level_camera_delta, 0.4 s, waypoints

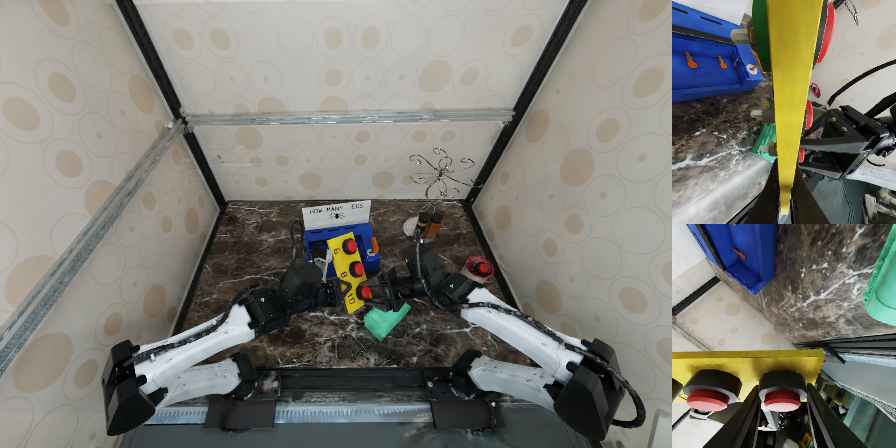R 76 671 326, -82 55 15, 27 61 -75, 44. L 21 646 330, 71 51 48, 68 -67 -30, 8. Camera 883, -1 76 65, 100 1 0

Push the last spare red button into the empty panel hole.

R496502501500499500496 L502496500501501498492
